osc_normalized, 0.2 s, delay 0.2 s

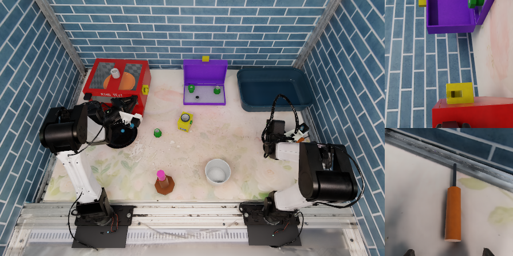R 285 -441 36, 38 -73 -58, -89 -46 1, 52. L 464 238 103, 74 -67 -7, -4 6 -100, 15. Camera -118 -8 833, 51 -1 -86, -1 -100 1

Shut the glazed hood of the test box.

[-0.001, 0.003, -0.001, 0.003, 0.003, 0.000, -0.09, 0.000, 0.000, 0.000, 0.000, 0.000, 0.000, 0.68]
